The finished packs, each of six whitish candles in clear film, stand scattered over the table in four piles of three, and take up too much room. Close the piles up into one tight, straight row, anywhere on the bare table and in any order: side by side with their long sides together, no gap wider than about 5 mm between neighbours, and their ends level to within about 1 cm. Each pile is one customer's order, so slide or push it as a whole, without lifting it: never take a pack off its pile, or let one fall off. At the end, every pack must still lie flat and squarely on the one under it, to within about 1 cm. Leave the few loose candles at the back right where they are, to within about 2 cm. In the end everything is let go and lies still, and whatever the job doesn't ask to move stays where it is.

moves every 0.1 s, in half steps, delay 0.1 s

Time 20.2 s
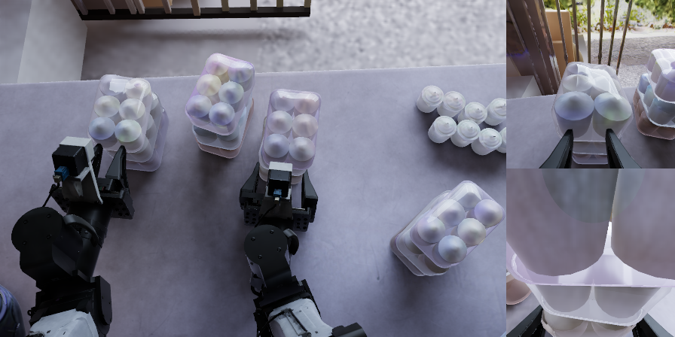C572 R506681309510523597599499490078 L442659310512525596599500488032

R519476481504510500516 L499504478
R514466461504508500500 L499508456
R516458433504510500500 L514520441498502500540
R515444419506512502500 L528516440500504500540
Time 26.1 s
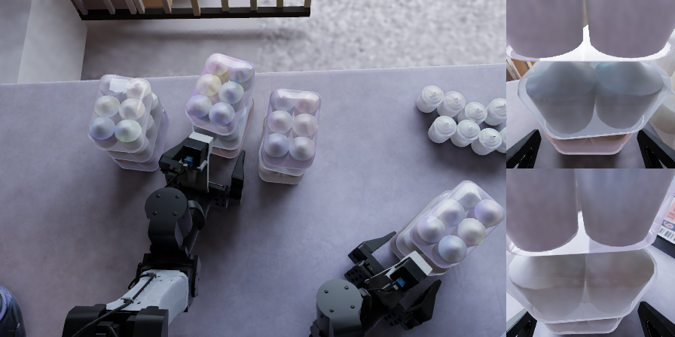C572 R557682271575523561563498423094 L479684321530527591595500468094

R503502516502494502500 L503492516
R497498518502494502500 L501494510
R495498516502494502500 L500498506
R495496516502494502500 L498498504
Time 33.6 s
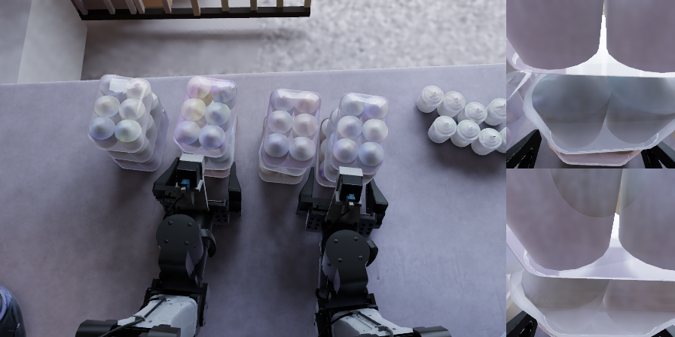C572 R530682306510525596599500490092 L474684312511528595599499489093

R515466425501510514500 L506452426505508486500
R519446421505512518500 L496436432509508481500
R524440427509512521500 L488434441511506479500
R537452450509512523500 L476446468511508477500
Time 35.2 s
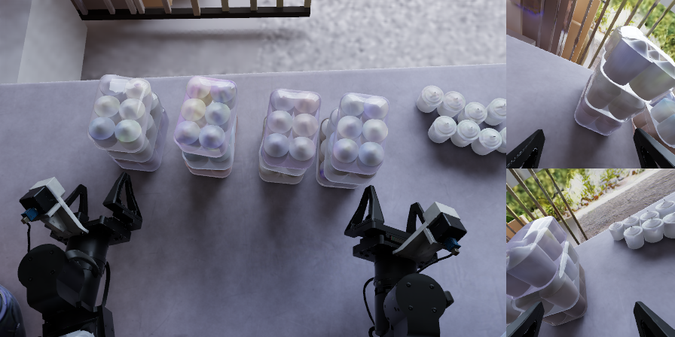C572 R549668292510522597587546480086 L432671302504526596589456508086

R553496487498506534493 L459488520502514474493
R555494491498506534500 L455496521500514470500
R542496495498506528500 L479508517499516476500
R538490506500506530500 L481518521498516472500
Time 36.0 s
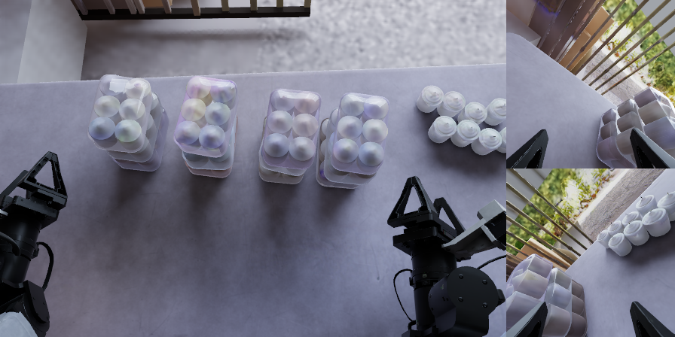C572 R560664295510520598568570479079 L409665308504523597572432514080

R523524557501510552500 L527526580499510448500
R518536565499510556500 L543530587499508444500
R512540571497510558500 L561530592499508444500
R510538573499512558500 L566530596501506444500
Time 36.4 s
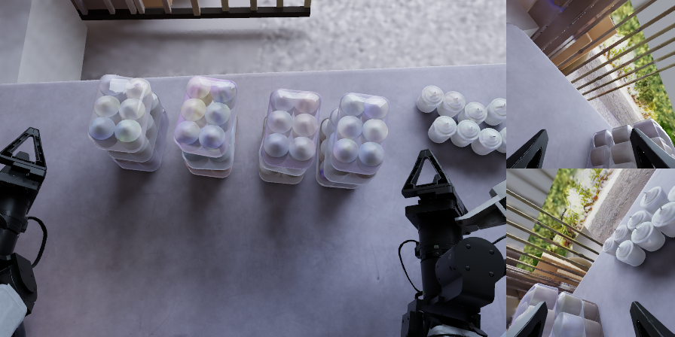C572 R563664307509516598548586481079 L408666320506521597551416515080

R505534546495510542500 L554528569500506460500
R501538546493510542500 L550530565498504460500
R505540550493510542500 L550530569498504460500
R509536547494512536500 L546526565500504466500
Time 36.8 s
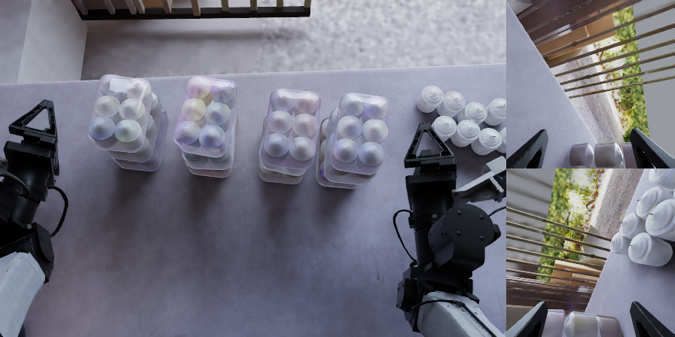C572 R561664317507514599528595484079 L412667330508520598531406516080

R507542543492512534500 L554532561500506468500
R506544532490512531500 L559538554498508472500
R508540535490510527500 L553534553499508476500
R510540529491510523500 L551534545499508480500
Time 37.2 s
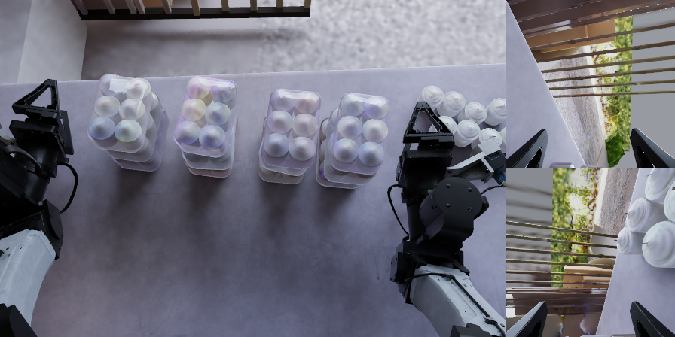C572 R559666325506514599513598485079 L415668339508518598515403517080

R513538521491510519500 L548532537499508484500
R513538515491510515500 L546530531499510488500
R513538511489508513500 L544530529501510490500
R513538511489508511500 L546530527500510492500
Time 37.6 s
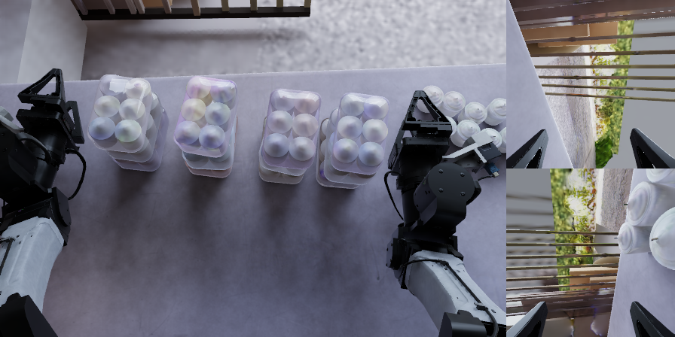C572 R558667329507514599504599486079 L416669343507519598506402518080

R513536511489508509500 L546532527500512494500
R511536511490508507500 L549532525500512494500
R511536509490508507500 L549530525500512496500
R514536505490506505500 L545528519500512498500
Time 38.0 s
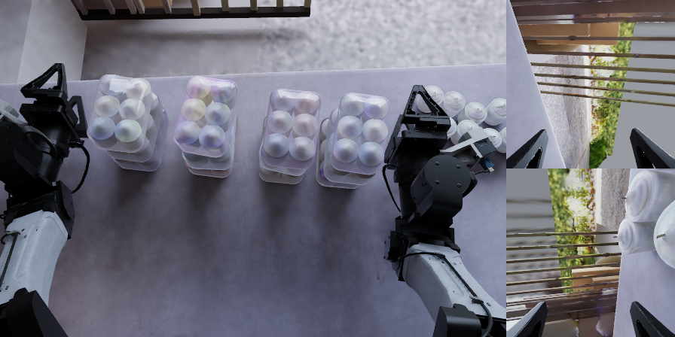C572 R558667332507514599499599486079 L417669345507519598501402519080

R516534499490506503500 L543528515502514500500
R518534495490506501500 L541528513502514502500
R518532495490506499500 L539528510502514504500
R516532495490506499500 L539526510502514504500
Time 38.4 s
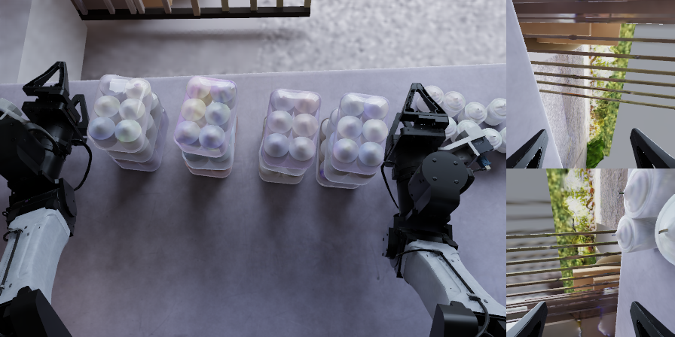C572 R557667333507515599498599485079 L418670346507519598499402519080

R518532495490506499500 L539524510504514504500
R516528495492506500500 L536522508504512504500
R514518497494504500500 L528510506504510504500
R510506499 L516492505506508506500
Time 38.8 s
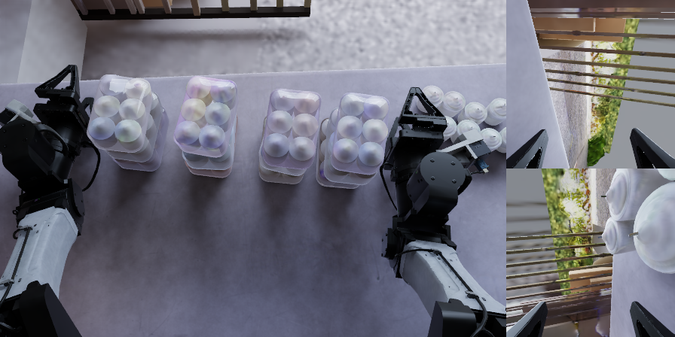C572 R558672332508519598497598481079 L422675347511521597499402521080

R506498498 L502482502508504504500
R502496500 L496482502506502504500
R502494500 L496490500
R502496500 L496496500
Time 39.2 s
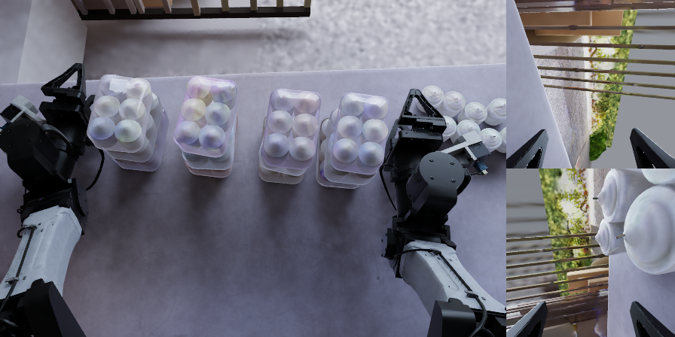C572 R558672332508520598497598481079 L423673347513518598502402518080

R502494500 L496498500
R502496500 L496498500
R502496500
R502496500
R502496500
R502496500
R500496500
R498496500
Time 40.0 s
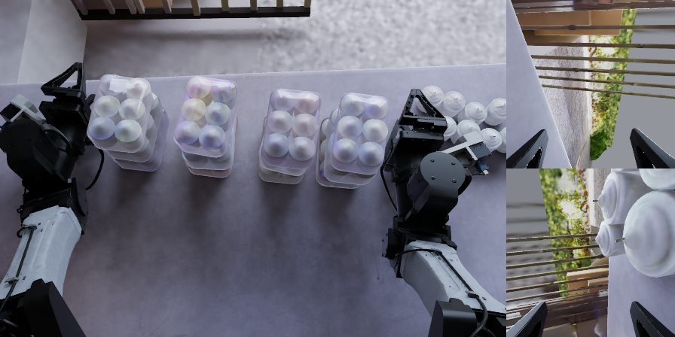C572 R559672332509520598497598481079 L423673347513518598503402518080

R498496500
R498496500
R498496500
R498496500
R498496500
R498496500
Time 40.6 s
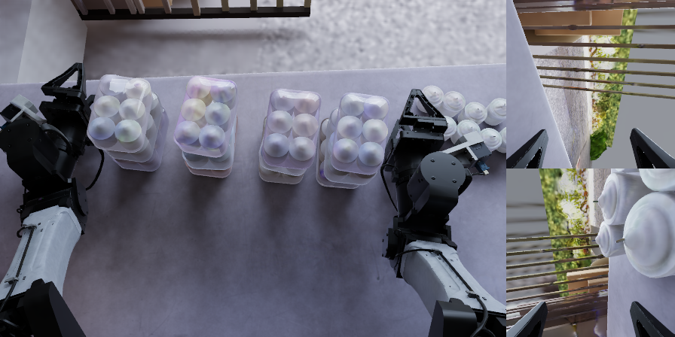C572 R559672332509520598497598481079 L423673347513518597502402518080

R498496500
hold
R468496504502496500500 L524490497500502498500
R439496508502492500500 L550482495502504498500
R421498509502492500500 L563478490502506498500
R415498511500492500500 L573472490502506498500
R425500508 L564460494508504500500
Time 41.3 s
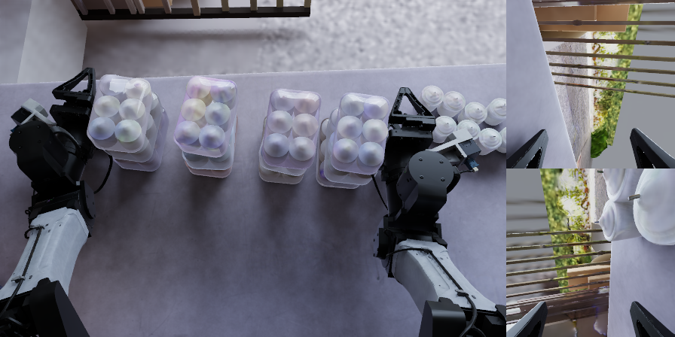C572 R551671333507519598499598481079 L430676346516522596502402522080

R436502506 L553456493510502501500
R434500506 L556460493510502501500
R417500507500490504500 L566464494508502498500
R399500508500486504500 L574466496508504498500
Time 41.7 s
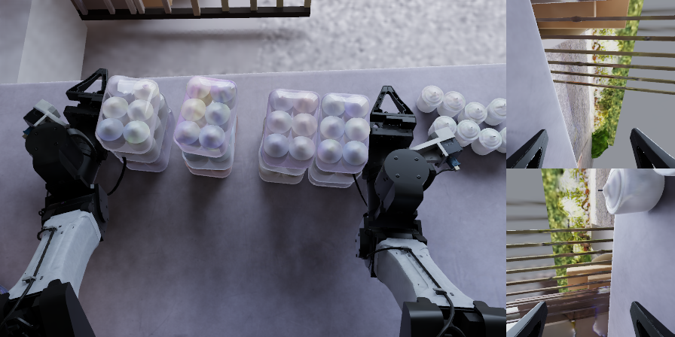C572 R547671333509518598500598481079 L434675345514521597503402521080

R393500508500484506500 L582470495506506498500
R391502507500484506500 L585472493506508498500
R397504506500486506500 L585474491506510498500
R409506507498488506500 L581474491506510496500
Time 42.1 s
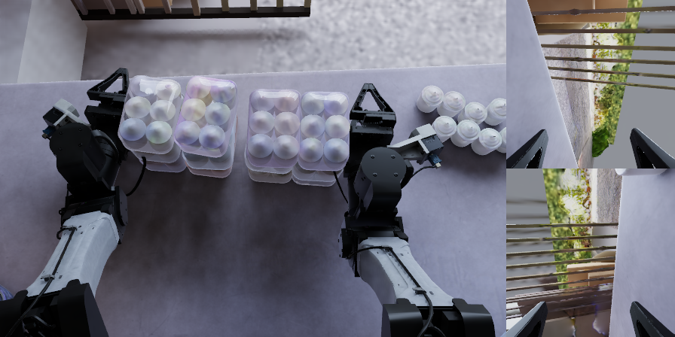C572 R537670334507517598501598483079 L443674345515520597503402520080

R422510505498490506500 L577476493504510496500
R428512504496488508500 L579478493504514496500
R428514502496484508500 L587478493504518496500
R420514501496480508500 L595478494502522494500
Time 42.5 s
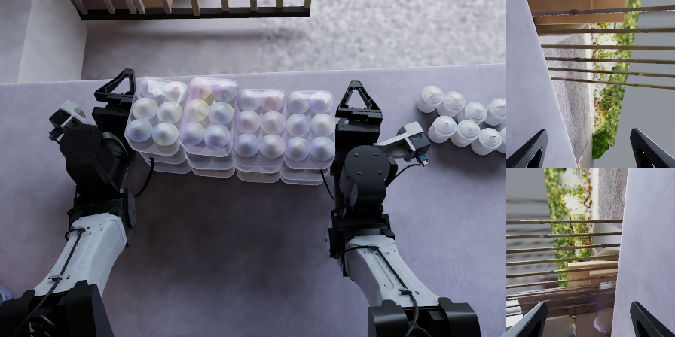C572 R535669335507517598501599483079 L444674344513520597504402520080

R420514501498480508500 L595480494502522494500
R414514501498478508500 L601480492502524494500
R410512501498478508500 L607480492502526494500
R404512500498476508500 L613480493502528494500
R398512500498474508500 L619480491502530494500
R396512500498474508500 L621480491502530494500
R398512500498474508500 L619482491502530494500
R398512500498474508500 L619480491502530494500
R398512500498474508500 L619480491502530494500
R398512500498474508500 L619482491502530494500
R398512500498474508500 L619480491502530494500
R398512500498474508500 L619480491502530494500
R398512498498474508500 L619482491502530494500
R398512500498474508500 L619480491502530494500
R388514497496472508500 L627488492500532492500
R380514495496470508500 L633496490500534492500
R374514492496468508500 L637500490500536492500
R370516492496466508500 L641504490498536492500
R366516490496466508500 L645508489498538492500
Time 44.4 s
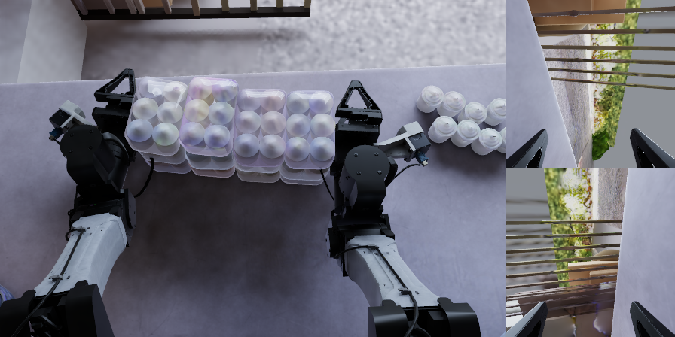C572 R534669335507517598501599483079 L444674344513520597504402520080

R368516490496466508500 L643510489498538492500
R368516490496466508500 L643510489498538492500
R368516490496466508500 L643508489498538492500
R368516490496466508500 L643508489498538492500
R368516490496466508500 L643508489498538492500
R368516490496466508500 L643508489498538492500
R368516490496466508500 L643508489498538492500
R368516490496466508500 L643508489498538492500
R368516490496466508500 L643510489498538492500
R368516490496466508500 L643510489498538492500
R368516490496466508500 L643508489498538492500
R368516490496466508500 L643508489498538492500
R368518490496466508500 L643510489498538492500
R368516490496466508500 L643510489498538492500
R500500500500500500500 L500500500500500500500
hold
R492500500 L508500500
R488502499 L512500501
R514498497 L490496503
R542496495 L468494506
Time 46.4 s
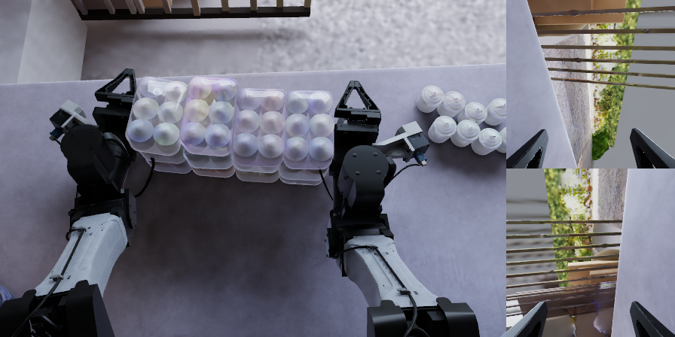C572 R534669335507517598501599483079 L444674344513520597504402520080

R548492465501496490500 L450478495
R542490434501496480500 L441474480
R531484418504496474500 L434476470
R509460418510494469500 L448450457498500500508
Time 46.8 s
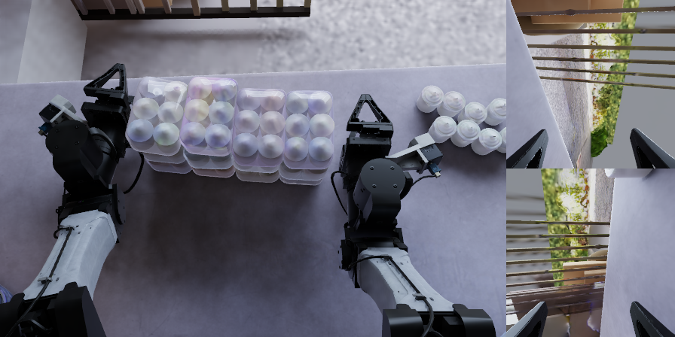C572 R541673326507521598507597479079 L438671344514520597502402520080

R501448420514492465500 L467426448500502502508
R495450416514492463500 L481410443502502502505
R497456442514496473500 L488426459
R497462442512496473500 L484440459502502502505
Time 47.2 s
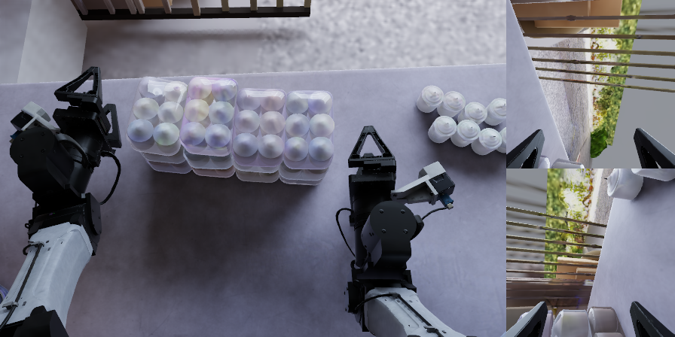C572 R540670313506517598523596482079 L434659338514519597503402519087

R496464434512496471500 L483458455498502502505
R493468413510496467500 L479462445
R494468438510496473500 L481464457
R481464443512496471500 L484458465
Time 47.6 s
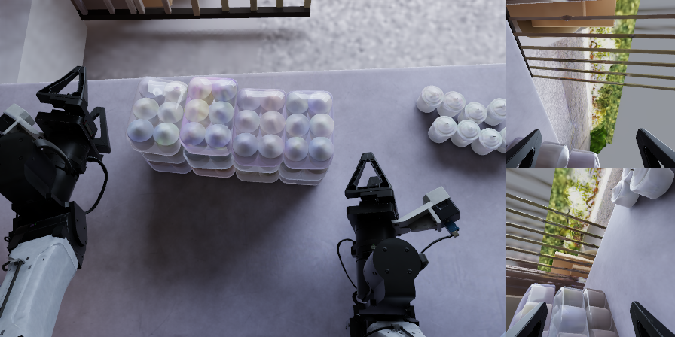C572 R540669303506515599535592484079 L433654333515520597502402520092

R472466438512496465500 L488466467
R468474432508496466500 L490480467
R455474445508498462500 L490488473
R442470460510502461500 L491492479
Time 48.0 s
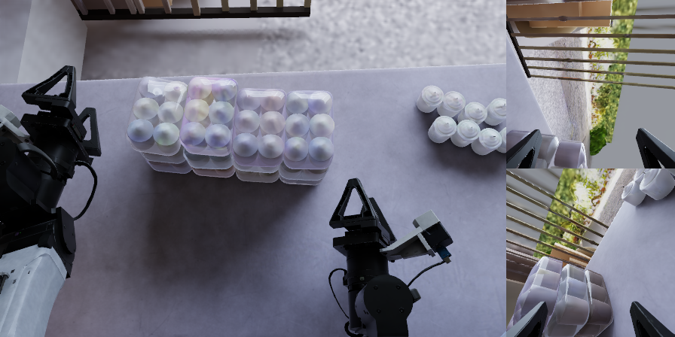C572 R534667293503512599551585488079 L431649330515519597503402519092

R440476468510504463500 L493496484
R435482474508506464500 L493500484
R441486478506508464500 L493496486
R437492482504510464500 L493494486
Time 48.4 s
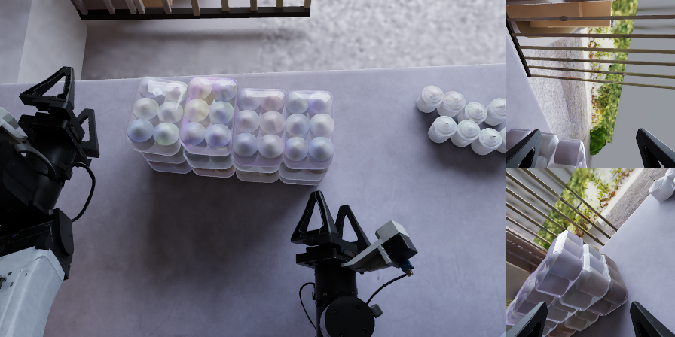C572 R521664290501507600564576494079 L431649329515520597503402520092

R461500488502510472500 L493494490
R466504496502512474500 L494492494
R468508500500512474500 L498496498
R464512502499510476500
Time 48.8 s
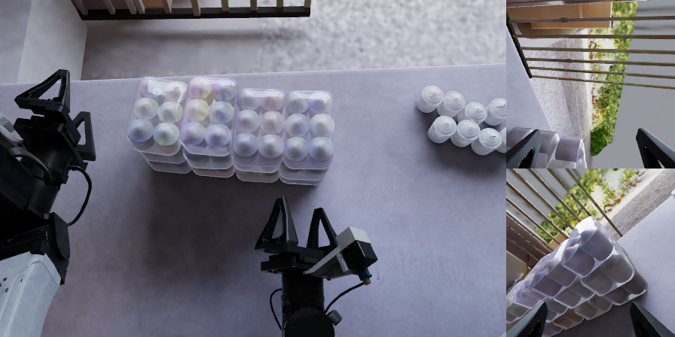C572 R511662288502504600574567496079 L430648328515520597503402520092

R460514498497508478500
R474516498497508480500
R490516499495508486500
R500516508495508490500
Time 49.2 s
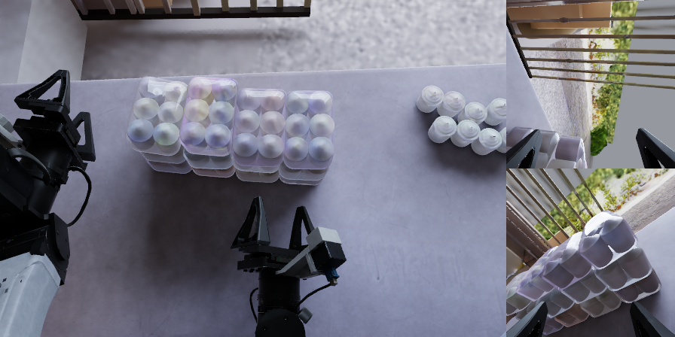C572 R503661288503501600581558497079 L430648328515520597503402520092

R501518514494508492500
R499520518494506494500
R499528516490504491500
R499532514490502491500
